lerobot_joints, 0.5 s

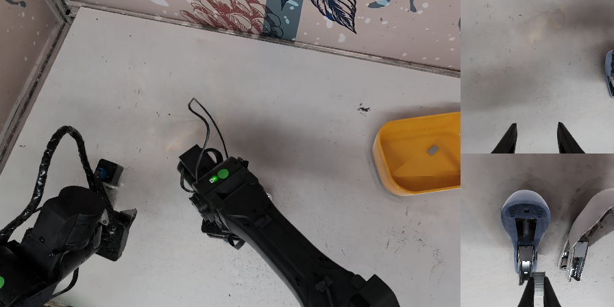R joints 50 132 111 -76 2 47, 271 14 42, -6 -12 -99, 6 -99 11, 11. L joints -25 56 39 -39 -8 -13, 245 219 133, 57 -10 -82, -17 -99 1, 44. Camera 157 5 760, 35 7 -93, 21 -98 0
{"right_j1.pos": 50.4, "right_j2.pos": 132.1, "right_j3.pos": 111.0, "right_j4.pos": -75.7, "right_j5.pos": 2.1, "right_j6.pos": 47.3, "right_grip.pos": 12, "left_j1.pos": -25.2, "left_j2.pos": 55.8, "left_j3.pos": 39.3, "left_j4.pos": -39.0, "left_j5.pos": -8.2, "left_j6.pos": -13.0, "left_grip.pos": 46}

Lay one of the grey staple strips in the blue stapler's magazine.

{"right_j1.pos": 50.6, "right_j2.pos": 132.5, "right_j3.pos": 113.9, "right_j4.pos": -77.1, "right_j5.pos": 2.6, "right_j6.pos": 47.7, "right_grip.pos": 5, "left_j1.pos": -25.2, "left_j2.pos": 55.8, "left_j3.pos": 39.3, "left_j4.pos": -39.0, "left_j5.pos": -8.2, "left_j6.pos": -13.0, "left_grip.pos": 45}
